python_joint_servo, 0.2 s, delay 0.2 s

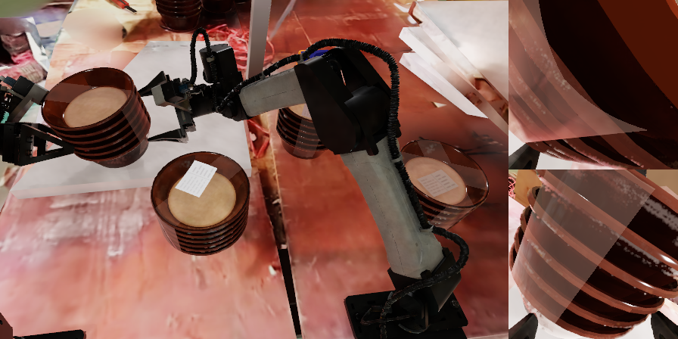R joints 32 140 98 20 -65 -54, 406 130 126, -15 97 -16, 81 22 55, 94. L joints 20 124 82 -85 66 87, 340 269 116, 8 -94 -33, -72 -28 63, 94. Camera -88 -3 554, 61 -13 -78, -13 -99 7
right.servo_j([0.567, 2.437, 1.706, 0.340, -1.127, -0.950])
right.gripper.move(0.094)
left.servo_j([0.346, 2.164, 1.434, -1.479, 1.150, 1.519])
left.gripper.move(0.094)

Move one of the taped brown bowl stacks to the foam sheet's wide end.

right.servo_j([0.590, 2.403, 1.646, 0.452, -1.132, -0.934])
left.servo_j([0.268, 2.230, 1.498, -1.512, 1.308, 1.544])
